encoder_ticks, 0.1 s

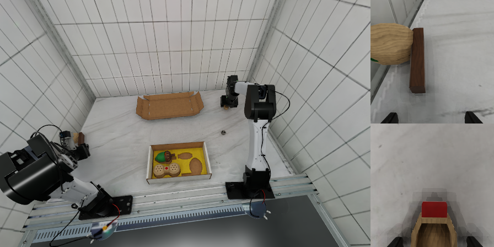R joints 0 133 105 -38 2 4, 540 -364 16, 40 -7 -92, -18 -98 0, 57. L joints 46 81 19 25 27 18, 278 486 48, 81 20 -55, 24 -97 1, 59. Camera -164 -1 675, 66 -7 -75, -11 -99 0
2048,3564,3245,1613,2068,2095,57,2575,2971,2261,2329,2353,2258,59

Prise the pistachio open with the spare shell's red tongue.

2048,3563,3241,1614,2068,2094,56,2580,2991,2253,2397,2323,2220,58
